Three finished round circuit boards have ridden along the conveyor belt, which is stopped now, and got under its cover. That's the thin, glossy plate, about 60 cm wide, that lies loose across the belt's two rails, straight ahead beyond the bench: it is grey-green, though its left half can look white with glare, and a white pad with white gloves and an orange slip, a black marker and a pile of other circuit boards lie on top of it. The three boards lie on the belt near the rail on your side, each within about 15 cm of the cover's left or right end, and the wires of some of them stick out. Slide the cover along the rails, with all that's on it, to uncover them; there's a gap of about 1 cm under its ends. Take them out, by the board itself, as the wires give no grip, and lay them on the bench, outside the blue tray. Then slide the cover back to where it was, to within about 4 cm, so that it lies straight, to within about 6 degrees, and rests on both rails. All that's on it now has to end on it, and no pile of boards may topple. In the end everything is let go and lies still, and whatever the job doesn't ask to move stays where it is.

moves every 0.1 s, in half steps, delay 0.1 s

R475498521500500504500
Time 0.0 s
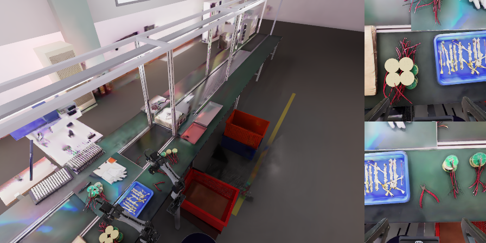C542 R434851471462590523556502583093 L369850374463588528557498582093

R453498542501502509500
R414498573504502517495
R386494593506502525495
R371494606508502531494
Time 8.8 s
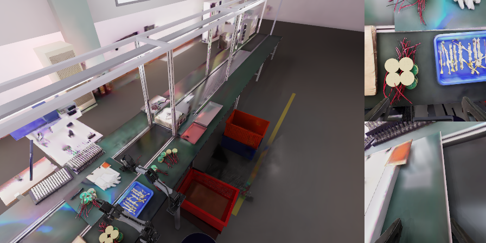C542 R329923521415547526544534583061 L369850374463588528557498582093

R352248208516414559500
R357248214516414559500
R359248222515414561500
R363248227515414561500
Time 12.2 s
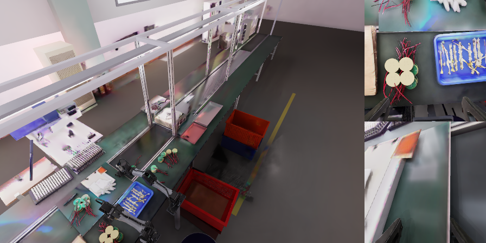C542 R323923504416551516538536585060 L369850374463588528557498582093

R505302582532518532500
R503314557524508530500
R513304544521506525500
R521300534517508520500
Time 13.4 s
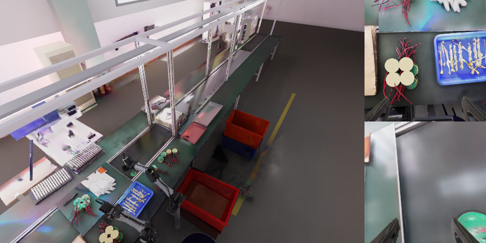C542 R348915516445576534573524565069 L369850374463588528557498582093

R606414525507538474506
R608416521508536471500
R597424514509530473500
R585432510508524476500
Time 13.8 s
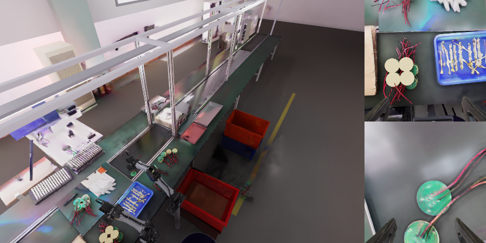C542 R366916517469587538586508551075 L369850374463588528557498582093

R557446504506516484500
R532454501505508492500
R507442507508504502500
R494434513513502509500
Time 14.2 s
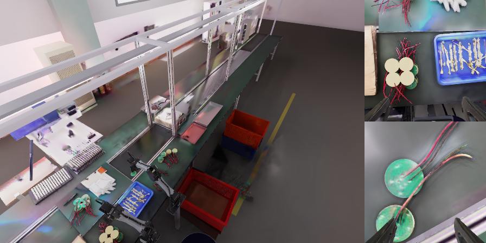C542 R376920514484592535589498546075 L369850374463588528557498582093

R486430519515500512500
R482428521516500514500
R479424523517500515500
R478426521517500515500
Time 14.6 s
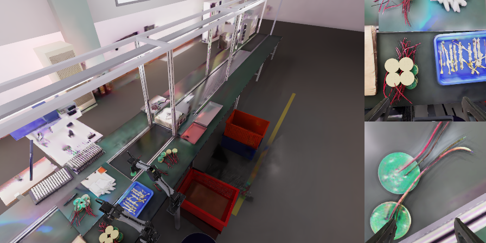C542 R377920514486592535589497545075 L369850374463588528557498582093

R478426521514500515500
R478434518514500515500
R481454515509500511500
R491480508506500506500
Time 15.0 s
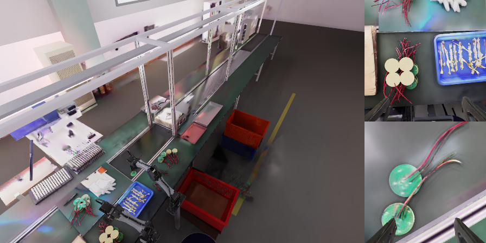C542 R375911516480589541590499545075 L369850374463588528557498582093

R495500503
R499510498
R501510497
R501510497
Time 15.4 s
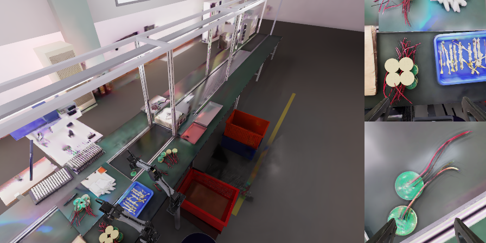C542 R374910517479588542590500544075 L369850374463588528557498582093

R501510497
R501510497
R501510497
R503510498
R503510498
R503510498
R501510497
R501510497
R502510499
R503510498
R502508499
R502508499
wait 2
R485512507501488502500
R469522515503476505500
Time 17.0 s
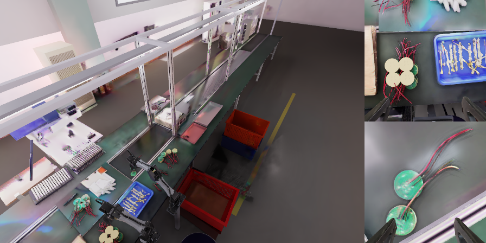C542 R374910517479588542589500545075 L369850374463588528557498582093

R453534523506464510505
R444540528507456512505
R441536530511450514505
R439532531514448515500
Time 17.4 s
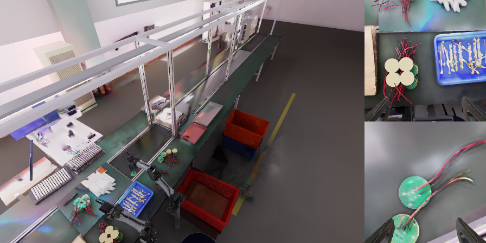C542 R368916520470586540581501559081 L369850374463588528557498582093

R442524528517450515500
R444520524517452515500
R457520515513464513500
R471526507508476509500
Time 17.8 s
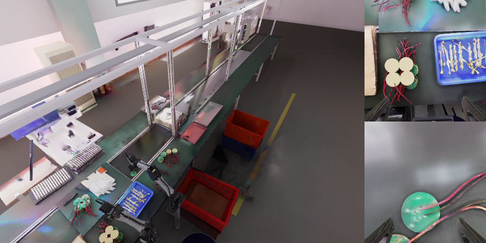C542 R362920524457582539567499574082 L369850374463588528557498582093

R482530502504486507500
R487532501502492506500
R488532500500494504500
R491530501500494504500
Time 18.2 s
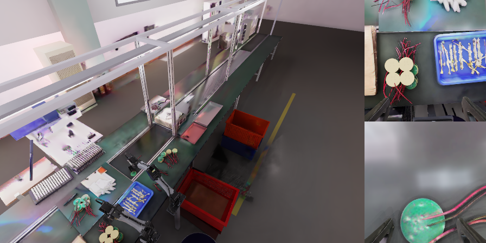C542 R361924525455580539564498577082 L369850374463588528557498582093

R497532495496494500500
R505534490493496497500
R509536487492496495500
R513546483489496493500
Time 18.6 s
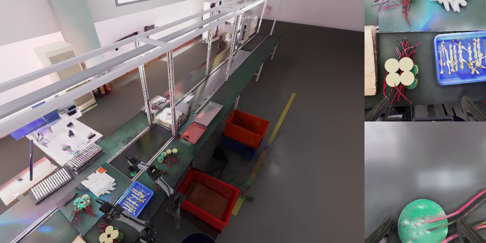C542 R360926525455580539564498577082 L369850374463588528557498582093

R514546484489496490500
R515546483489496490500
R515546483489496490500
R515546483489496490500
R515546483489496490500
R515546483489496490500
R515544483489496490500
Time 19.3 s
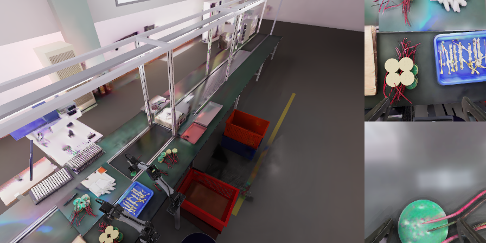C542 R360926525454580538563499577082 L369850374463588528557498582093

R515544483489496490500
R515544483491498489500
R515542483491498489500
R515542483493498488500
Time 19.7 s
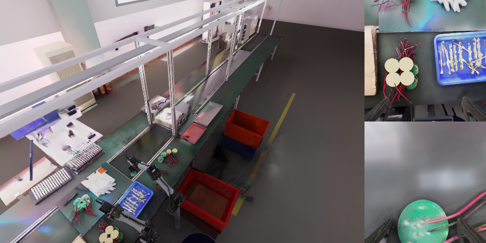C542 R360927525453580538563500578082 L369850374463588528557498582093

R515542483493498488500
R515542483493498488467
R516542485491498489467
R516544485491498489482
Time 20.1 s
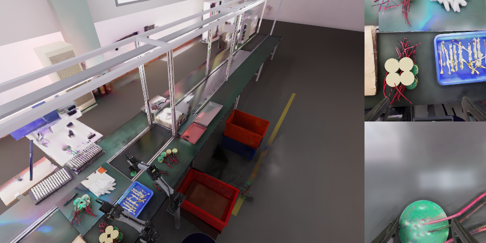C542 R360927525453580537563500578060 L369850374463588528557498582093

R516542485491498489489
R515542483493498488489
R516542485493500488489
R516542485493500488490
R516542485491500489490
R499486503501500502490
R483432518510502512490
R476394522515502516490
R471358525518502522490
R481334519515504519490
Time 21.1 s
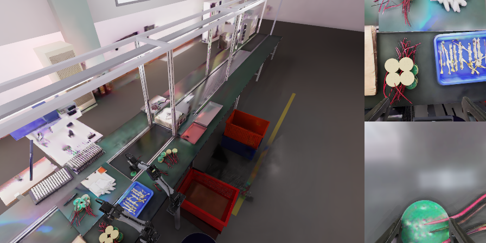C542 R360926525454580537563500578060 L369850374463588528557498582093

R495318510512508516490
R534332486509520511490
R565346468506530510490
R595374452506538510490
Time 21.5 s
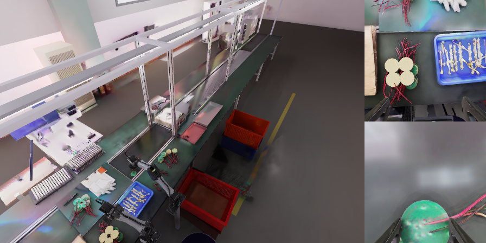C542 R367916522459583538567499574060 L369850374463588528557498582093

R602398447507542512490
R599420444510542512490
R595428444512540516490
R589424450517540520490
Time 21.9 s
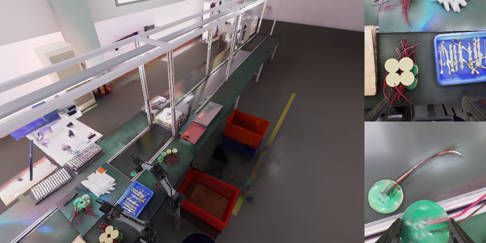C542 R390916508474589539579496562060 L369850374463588528557498582093

R586422457522538524490
R581424463526538526490
R581432463527536528490
R569448471527534528490
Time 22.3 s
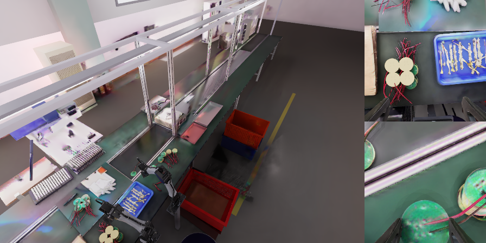C542 R410916496482588544587494548060 L369850374463588528557498582093

R557462478526530526490
R525478498524522527490
R499492513523516526490
R477488524523512526490
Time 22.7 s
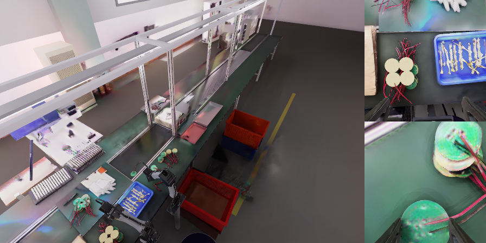C542 R422922488486587547592493539060 L369850374463588528557498582093

R467482530522508527490
R466480529519506523490
R468478525517506520490
R473480522515506516490
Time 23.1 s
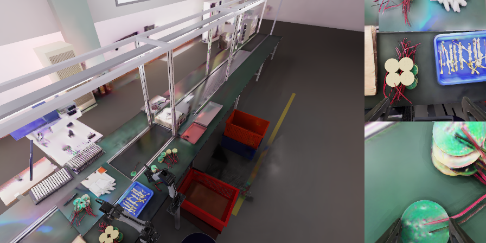C542 R420924491483584552593496537060 L369850374463588528557498582093

R479484516511504514490
R485484510510504512514
R488484507509504511500
R490484506508502509509
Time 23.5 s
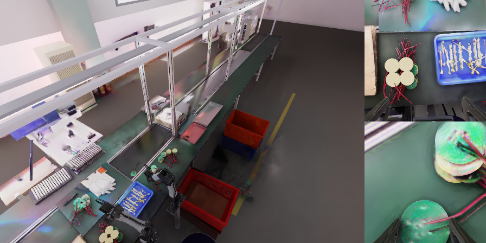C542 R419924492481582554593498536072 L369850374463588528557498582093

R490484504507502507500
R490454504506502506500
R489426505506502506500
R459400514502492503500
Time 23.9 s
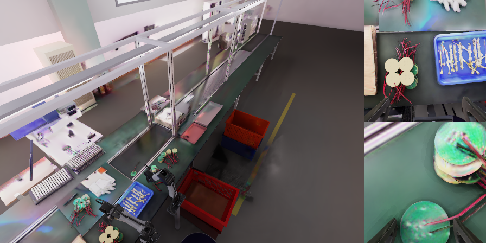C542 R420924491482583553593497536072 L369850374463588528557498582093

R423374532500484504500
R381382547499472506500
R367414544494462499500
R370464530487456491506
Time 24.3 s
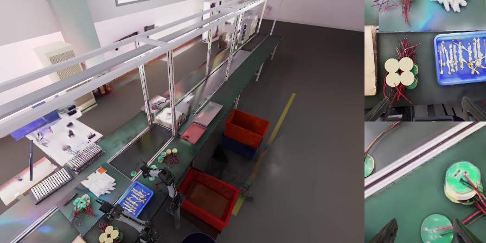C542 R404908499476582552590498544072 L369850374463588528557498582093

R374484518484450486506
R372482515486448490506
R370474516488448496500
R379478508489446498500
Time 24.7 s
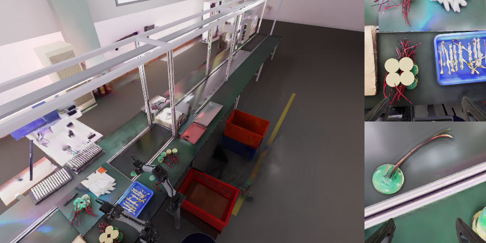C542 R385911505474589538577496563080 L369850374463588528557498582093

R390486501487446499500
R414490491490454499500
R432488486491460501500
R458480482494472502500
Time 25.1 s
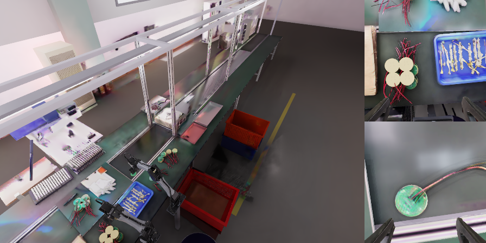C542 R371915507470592527562498578080 L369850374463588528557498582093

R471468488499482506500
R480462491501490509500
R481460496502494511500
R480458498505494511500
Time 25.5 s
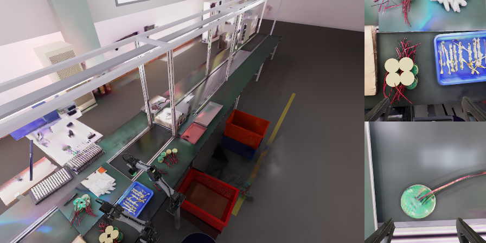C542 R370916505471593522557499582080 L369850374463588528557498582093

R480458498505496511500
R481460500505496511500
R482460502505498511500
R484460505505498508500
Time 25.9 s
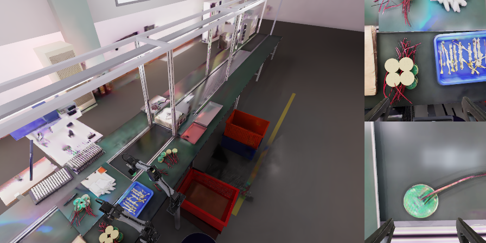C542 R369916504469593521556500583080 L369850374463588528557498582093

R488462507505500508500
R492468505504500507500
R498484501
hold
